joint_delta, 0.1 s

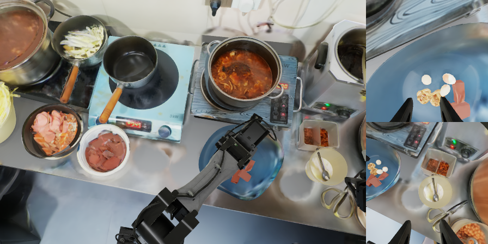R joints -29 71 78 -74 -26 -46, 265 -285 255, 51 23 -83, 40 -92 0, 41. L joints -36 102 74 -39 -4 -11, 346 2 98, 36 -16 -92, -41 -91 0, 38. Camera 89 139 1018, 32 5 -95, 17 -99 0

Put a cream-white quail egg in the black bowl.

R500500500500500500501 L504539468566503507501
